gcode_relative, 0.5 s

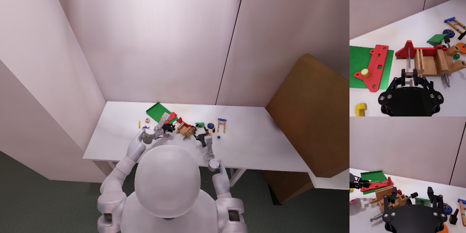R 558 -166 130, 95 29 13, 28 -96 6, 69. L 620 29 87, 70 -54 -47, -61 -79 0, 18. Camera -122 -31 1109, 63 4 -78, 4 -100 -1

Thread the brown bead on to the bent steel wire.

T2 G91 G1 X8.1 Y-7.4 Z1.7 A0.0 B0.0 C0.0 S3.9
